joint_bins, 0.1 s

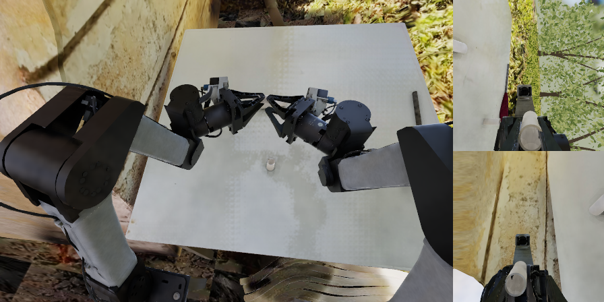R joints 15 116 44 69 -41 90, 427 -5 132, 56 82 -3, -5 -1 -100, 39. L joints -12 114 44 68 43 -90, 432 24 142, 58 -82 -2, 3 0 100, 18. Camera 58 3 553, 47 16 -87, 18 -98 -8

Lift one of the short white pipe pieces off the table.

128 128 128 128 128 128 106 128 128 128 128 128 128 26
